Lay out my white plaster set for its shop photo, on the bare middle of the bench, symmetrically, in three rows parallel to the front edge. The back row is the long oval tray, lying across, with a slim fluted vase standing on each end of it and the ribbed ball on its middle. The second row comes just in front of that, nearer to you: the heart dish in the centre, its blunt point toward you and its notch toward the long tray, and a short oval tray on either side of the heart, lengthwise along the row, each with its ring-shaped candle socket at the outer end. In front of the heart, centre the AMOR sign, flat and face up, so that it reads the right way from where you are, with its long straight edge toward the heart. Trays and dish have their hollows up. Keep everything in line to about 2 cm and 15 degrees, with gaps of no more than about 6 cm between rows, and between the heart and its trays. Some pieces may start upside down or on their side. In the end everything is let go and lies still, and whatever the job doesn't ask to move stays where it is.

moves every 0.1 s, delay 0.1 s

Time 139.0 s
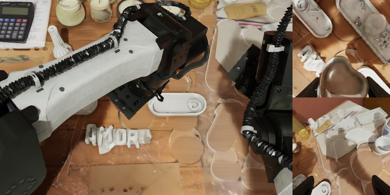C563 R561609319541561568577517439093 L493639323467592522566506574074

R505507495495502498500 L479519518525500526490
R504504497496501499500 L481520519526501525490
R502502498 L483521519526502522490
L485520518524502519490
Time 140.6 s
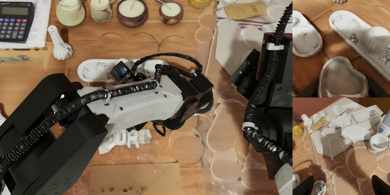C563 R563610317543564564576513436093 L488656331445565552568499573074

L489502501505501507490
L489502500504501507490
L489502500504501507490
L492501499503500506490
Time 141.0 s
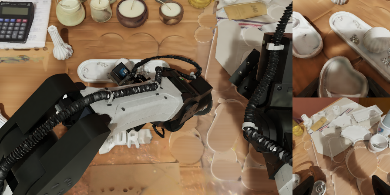C563 R563610317543564564576513436093 L487656331443563553568500573074

L494501500502500504490
L496500500
L497500499
hold
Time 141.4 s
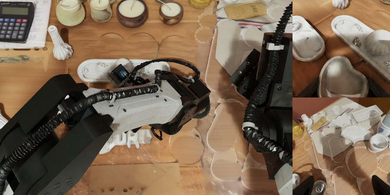C563 R563610317543564564576513436093 L486656331441559555568500573074

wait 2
L500503499
L500507499
L500506499499500500519
L500506499499500500519
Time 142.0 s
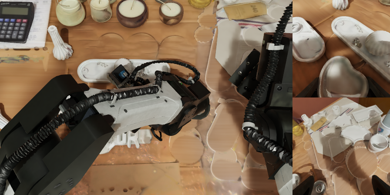C563 R563610317543564564576513436093 L485656331441558556568500573075

L500506499499500499515
L501504500
L501504500
L501504499
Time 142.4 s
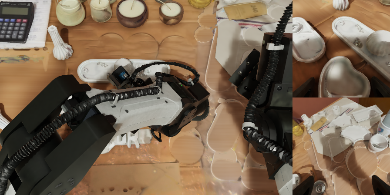C563 R563610317543564564576513436093 L485657331440557556568500573092

L501504499
L501504499
L501498499
L501491499498499498500
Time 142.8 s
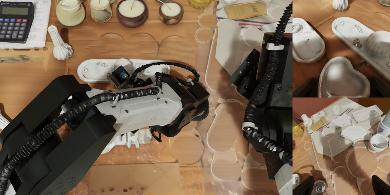C563 R563610317543564564576513436093 L485657331440557556569500573092

L500477498498499498500
L499462497498499498500
L486456493497498497496
L475450490497497496500
L469450488499496496500
R496500502500499500500 L459460487498495497493
